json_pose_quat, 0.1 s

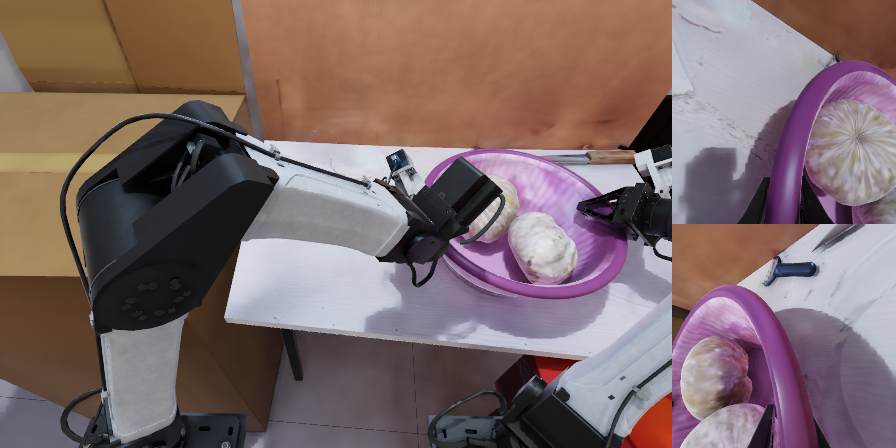R 349 -430 94, 67 48 -56, 1 -76 -65, 19. L 328 -152 97, 74 -26 -62, 10 -87 49, 22. Camera -81 0 558, 64 1 -76, 1 -100 0
{"right": {"position": [0.349, -0.430, 0.094], "rotation": [0.324, -0.875, 0.122, -0.338], "gripper": 0.019}, "left": {"position": [0.328, -0.152, 0.097], "rotation": [0.211, 0.887, 0.150, 0.382], "gripper": 0.022}}

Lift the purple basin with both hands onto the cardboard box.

{"right": {"position": [0.359, -0.436, 0.119], "rotation": [0.297, -0.869, 0.067, -0.390], "gripper": 0.000}, "left": {"position": [0.336, -0.162, 0.127], "rotation": [0.242, 0.867, 0.153, 0.407], "gripper": 0.000}}
